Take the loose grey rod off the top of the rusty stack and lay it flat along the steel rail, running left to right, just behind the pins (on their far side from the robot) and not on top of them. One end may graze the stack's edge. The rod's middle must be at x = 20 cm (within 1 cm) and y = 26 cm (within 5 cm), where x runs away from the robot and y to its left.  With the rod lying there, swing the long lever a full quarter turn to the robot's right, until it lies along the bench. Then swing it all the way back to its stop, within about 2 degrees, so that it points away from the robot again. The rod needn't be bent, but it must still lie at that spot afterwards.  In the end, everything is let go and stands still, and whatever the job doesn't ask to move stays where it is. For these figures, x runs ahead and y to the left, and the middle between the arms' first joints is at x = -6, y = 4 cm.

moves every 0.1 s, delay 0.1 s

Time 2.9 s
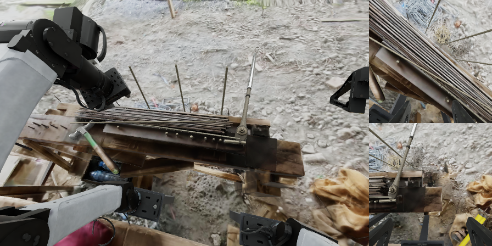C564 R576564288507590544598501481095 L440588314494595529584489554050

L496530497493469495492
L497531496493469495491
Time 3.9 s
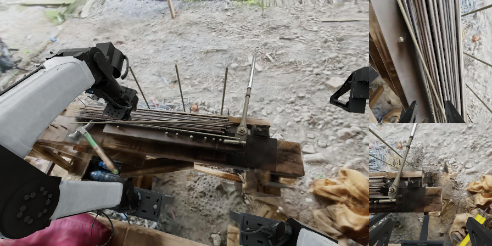C564 R576564288507590544598501481095 L439609314494599509533493594037

L499518491493482496500
L500517490493485496500
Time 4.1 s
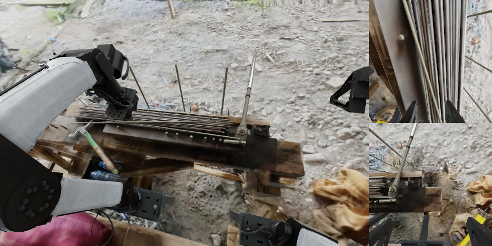C564 R576564288507590544598501481095 L439612314495600508525494597037

L500515491493486496500
L500513491494487497500
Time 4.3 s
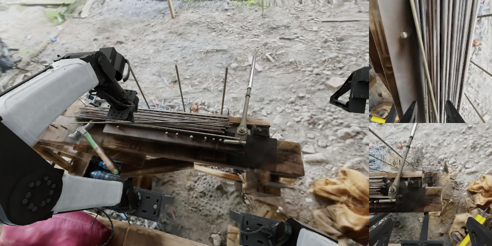C564 R576564288507590544598501481095 L439614314496600506519495598037

L500513491493488497500
L499514490493488497500
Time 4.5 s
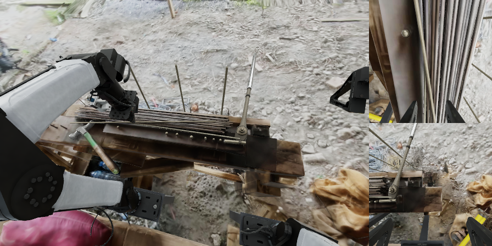C564 R576564288507590544598501481095 L439615314497600505514496599037

L499512490493490498500
L499509489494492498500
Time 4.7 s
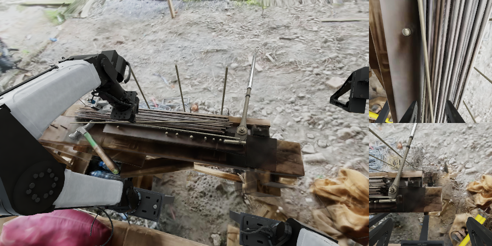C564 R576564288507590544598501481095 L439617315498600504510497599037

L500506490495495499500
L499505489495496499500
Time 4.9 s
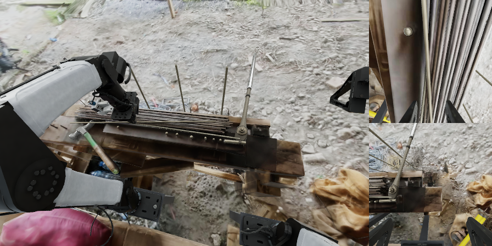C564 R576564288507590544598501481095 L439617315499600503507497600037

L499504489494497499500
L499504489494497499500
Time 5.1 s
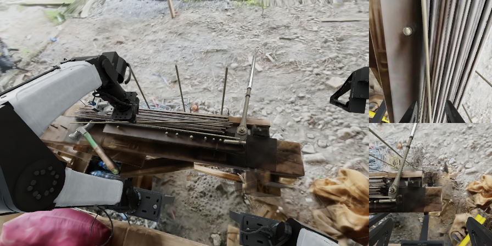C564 R576564288507590544598501481095 L439618315499600503507497600037

L499504489494497499500
L499503489494497499500
L499503489494497500500
L499503489495497500500
L499503489495497500500
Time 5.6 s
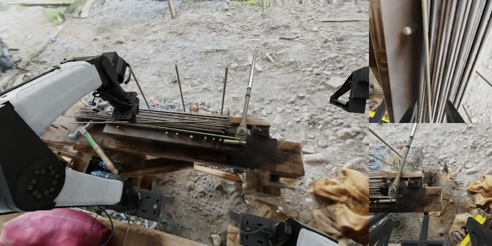C564 R576564288507590544598501481095 L439618315499600503506497600037

L499503489494498500500
L499503489494498500500
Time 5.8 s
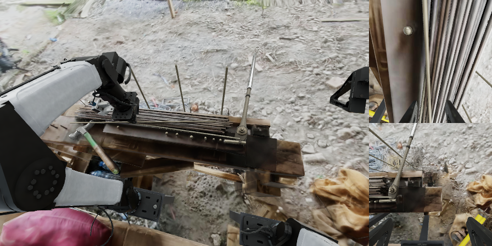C564 R576564288507590544598501481095 L439618315499600503506497600037

L499503489494498500500
R497508511 L499509489492497500500
R494517522499502500500 L500514490490497500500
R491525532499503500494 L500517490489496500500
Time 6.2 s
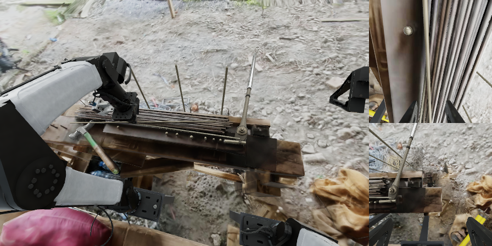C564 R576565290507590544598501482095 L439619315499600502506498600037

R492529537499504501494 L500517491490496500500
R494528539500506500500 L500514493491497500500
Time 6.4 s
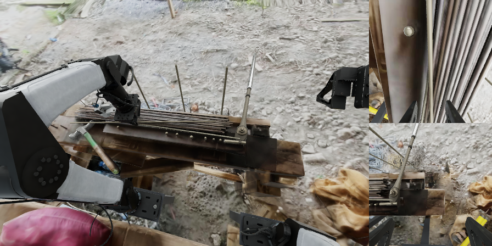C564 R573570294506590542599501483091 L439622314499600497505503600037

R497519530501506500500 L501510493493497500500
R496518530501505499492 L501508492494497500500
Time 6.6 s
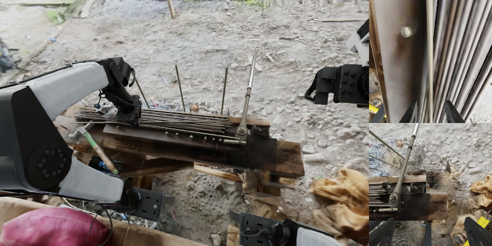C564 R572574299506591541598501482089 L439624314499600495504505600037

R496521531501505500492 L500506493495498500500
R493527535500505500500 L500508491495498500500
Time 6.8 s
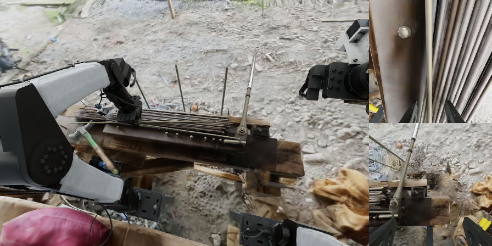C564 R571577304507591541598501480084 L439624315499600495504505600037

R495524528500505500500 L500508490495498500500
R495523528500505500490 L500508490495498500500
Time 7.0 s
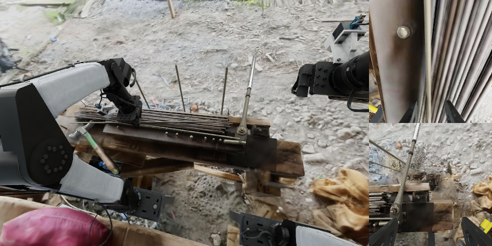C564 R570581309507591540598501479082 L439625315499600495504505600037

R495523529501505499490 L500508490495498500500
R493528534500505500495 L500508490494498500500
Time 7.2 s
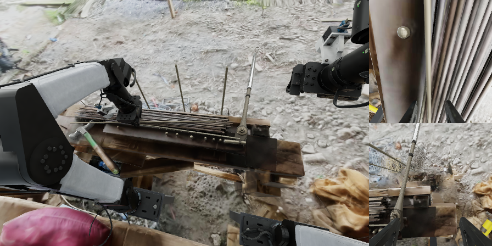C564 R569585312508591540597501477074 L439625315499600495504505600037

R495525527500504500500 L501508490495498500500
R496526526500504500491 L501508490495498500464
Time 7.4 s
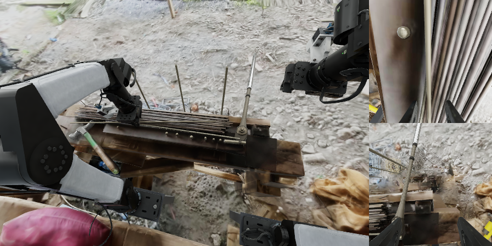C564 R568589317508592539597501476072 L439625315499600495504505600037

R495525527500505499491 L500508490494498500464
R492530532500504499495 L500508487493498500486
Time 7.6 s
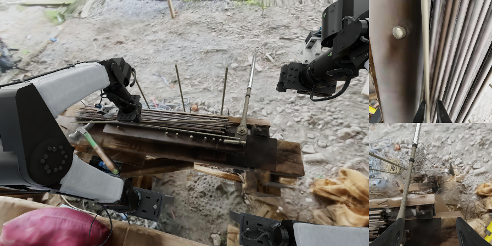C564 R567593321509592538597501475066 L439625316499600497503503600010

R493526526499504500500 L500508485492498500500
R495524527501504500492 L500508485492498500500
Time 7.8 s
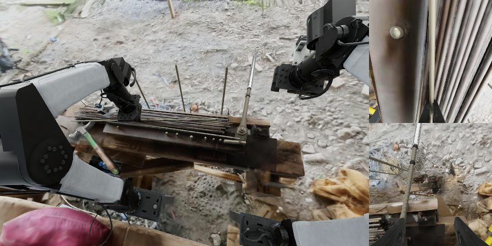C564 R566599325509593536597500474063 L439625316499600497503503600005

R496521529502505499492 L500508485492498500500
R494525534502504499500 L500508485492498500496
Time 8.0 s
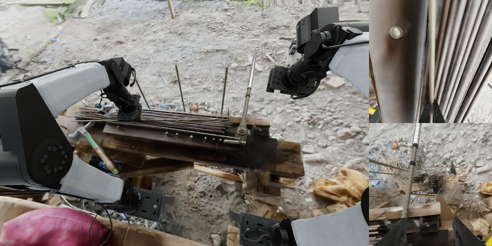C564 R565603328510593535596500473058 L439625316499600497503503600005

R494520529501503499500 L500508485492498500496
R495521528501504499495 L500508485492498500496
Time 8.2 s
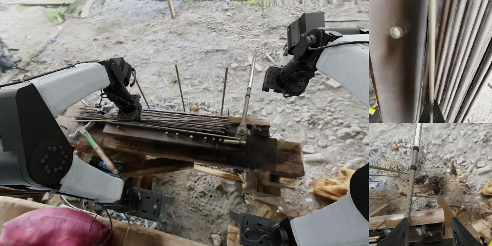C564 R564608332510593534596500472056 L439625316499600497503503600005

R495522529502504499495 L501508485492499500496
R494527533502504499500 L501508485492498500496
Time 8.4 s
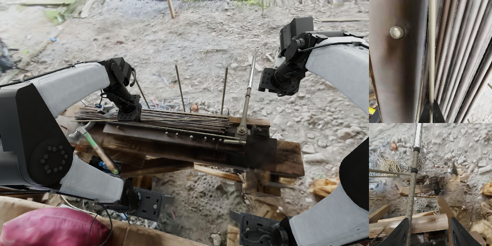C564 R563611334510594534596500471054 L439625316499600497503503600005

R494523526501504499500 L500508485492498500496
R495524525501504500500 L500499485492498500496
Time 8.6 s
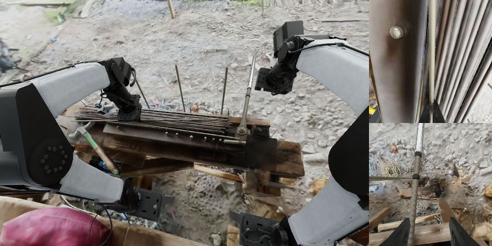C564 R562617340511594533595500470051 L439625316499600497503503600005

R495523526501504499500 L500490485492498500496
R496516522502503499500 L501476485492499500496
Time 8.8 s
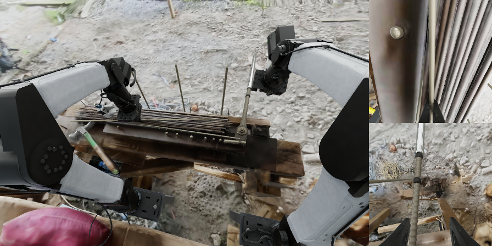C564 R562621343511594533595500468051 L439625316499600497503503600005

R497510514 L503462486493500500496
R498502506 L513459483497504500496
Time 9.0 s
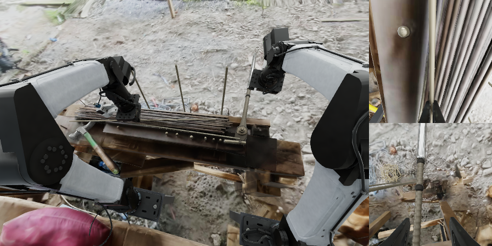C564 R561624346511594533595500468051 L439622316499600495503505600005

R500498505 L520462477499508500496
R500498504 L519472474498508500496
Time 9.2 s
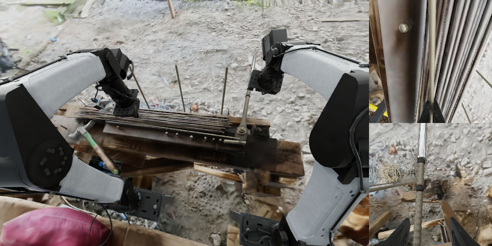C564 R561625346512594533595500467051 L440618317499600496504504600005

R499498504 L518486476498507500496
R499499504 L515499478498507500496
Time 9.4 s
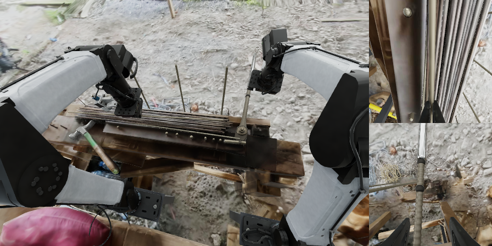C564 R561625346512594533595500467051 L445613314499600499511501599005

R499499504 L515506479498507500496
R499499504 L513505482499506500496
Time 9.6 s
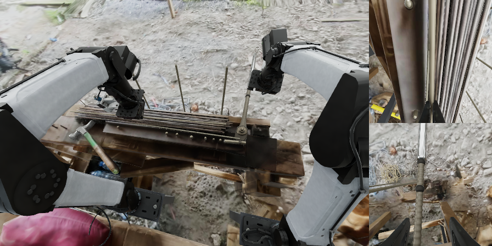C564 R561624346512594533594500467051 L447614312499600499515502599005

R499499503 L507504489
R499499503 L502504493
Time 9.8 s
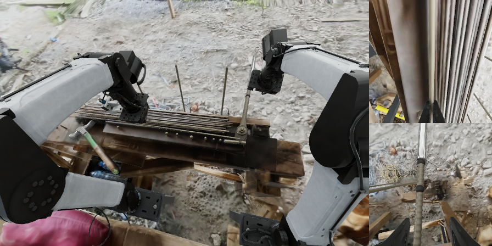C564 R561624347512593534594500467051 L450615310499600498518502598005

R499499503 L500505493
R499500502 L500505493
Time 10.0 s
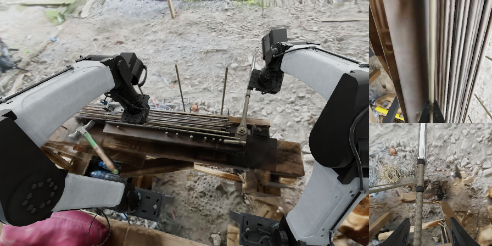C564 R561624347512593534594500467051 L450616310499600499519501598005

R499500502 L500506493
R499500502 L500506492
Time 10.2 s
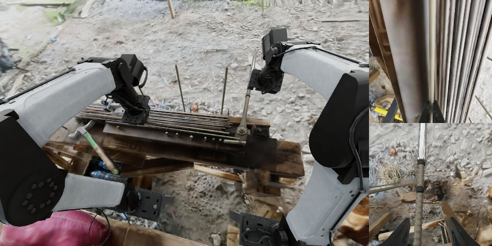C564 R561624347512593534594500467051 L450618310499600500519500598005

R499500502 L500505492
R499500502 L500503492
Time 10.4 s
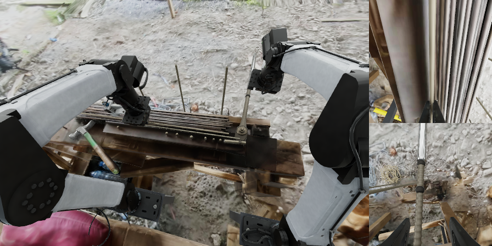C564 R561624347512593534594500467051 L450619310499600500519500598005

R499500502 L500501492
R499500502 L500500491
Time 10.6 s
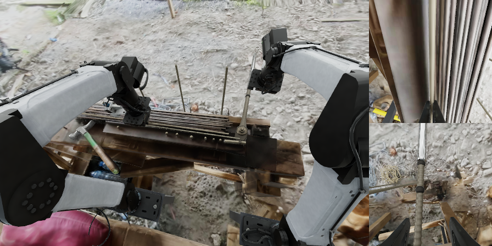C564 R561624347512593534594500467051 L450619310499600501519499598005

R499501502 L500500490497500500496
R499501502 L500500490497500500496
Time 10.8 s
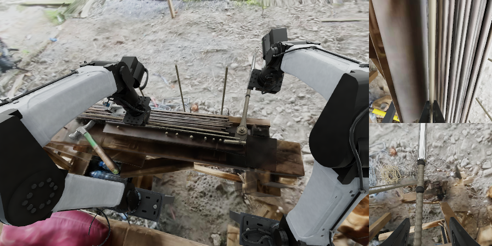C564 R561624347512593534594500467051 L450619311499600501519499598005

R499501502 L500499490497500500496
R499501502 L500499490497500500496
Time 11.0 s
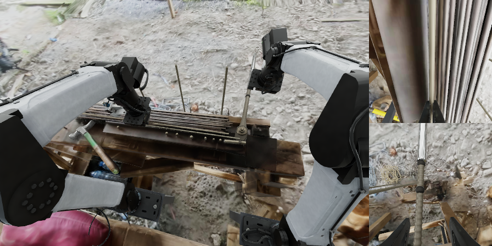C564 R561624347512593534594500467051 L450620311499600501519499598005

L500498490497500500496
L500498490497500500496
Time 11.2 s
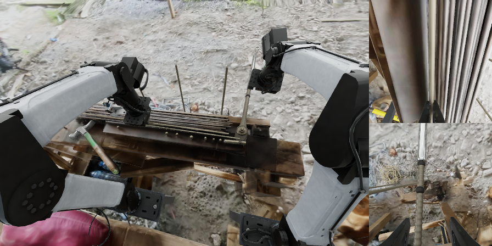C564 R561624347512593534594500467051 L450620311499600501519499598005

R499502500 L500498490497500500496
L500498490497500500496
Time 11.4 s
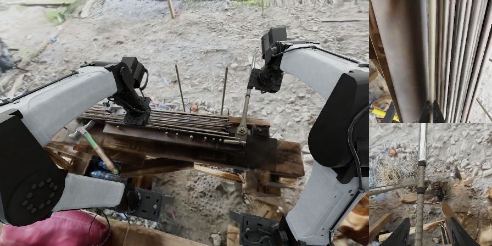C564 R561624348513593534594500467051 L450620311499600501519499598005

L500498490497500500496
L500498490497500500496
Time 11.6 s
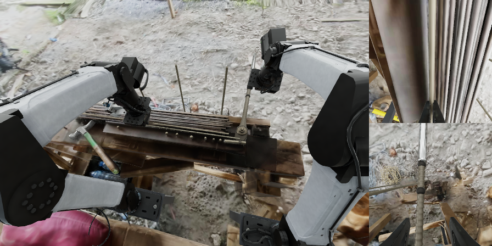C564 R561624348513593534594499466051 L450620310500600501519499598005

L500498491497500500496
L500498494
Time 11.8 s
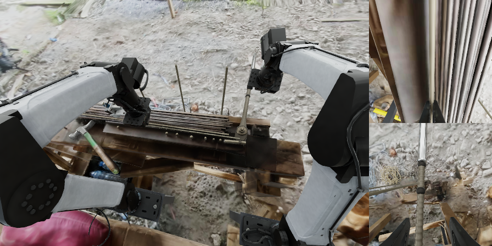C564 R561624348513593534594499466051 L450620309500600500519500598005

L500499496
L500500498
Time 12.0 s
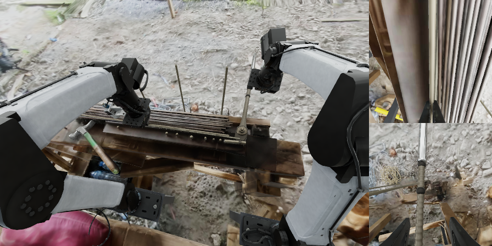C564 R561624348513593534594499466051 L450619309500600499519501598005

hold
hold
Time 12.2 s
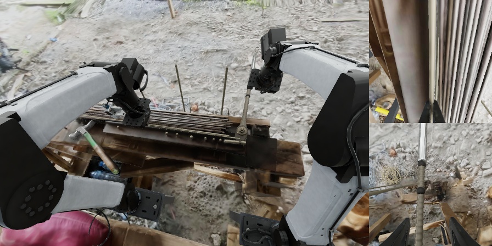C564 R561624348513593534594499466051 L450619308500600499519501598005

R500509507 L500502499
R499517514 L500505498
R499529521 L500508498
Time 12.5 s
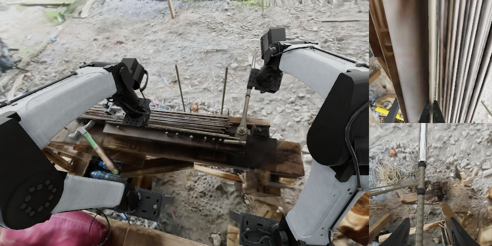C564 R561625349513593534594499466051 L450620308500600499519501598005

R499535524 L500509500
R499526519 L500507503
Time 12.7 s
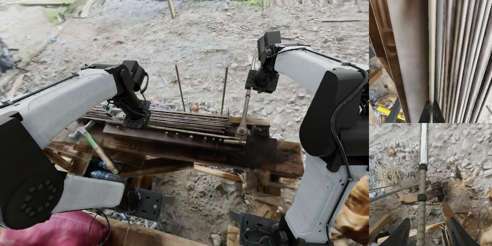C564 R560630352513594533594499466051 L450621307499600497519503598005

R500524520 L501507505
R501522521 L501508505
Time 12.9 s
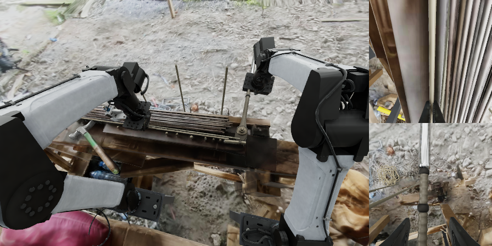C564 R560636354513594531594498466051 L450622306499600497519503598005

R501519522503500500500 L501508505
R502522517 L501507504
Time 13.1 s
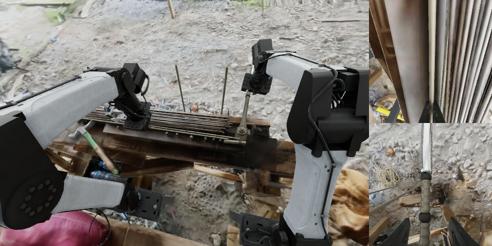C564 R560640357513594532594499466051 L450623307500600498519502598005

R503520513 L500507504
R503518513 L500507503
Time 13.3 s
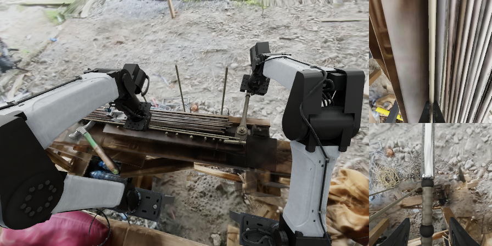C564 R560644359513594532594499466051 L450623307500600498519502598005

R503515512 L500506503
R503512510 L499506503
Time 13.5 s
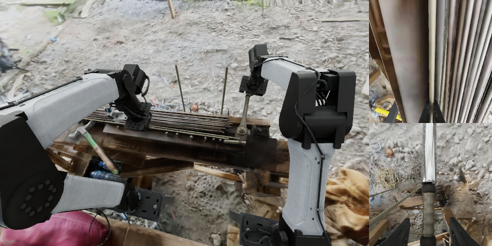C564 R560646361513594532594499466051 L450624307500600499519501598005

R504510508 L499505503
R504508507 L499505503
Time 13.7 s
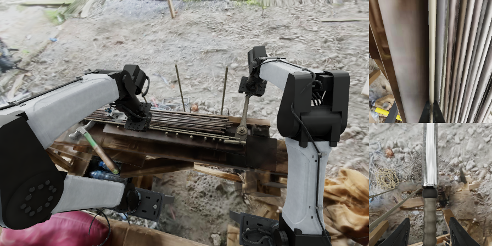C564 R560649362513594532594499466051 L450624307500600499519501598005

R504508506 L499505503
R505508506 L499505503
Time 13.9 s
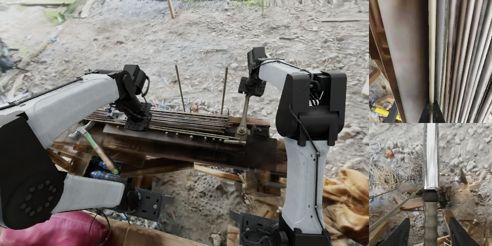C564 R560651363513594532594499466051 L450624307500600499519501598005

R505509506 L500504502
R505507505 L499503501
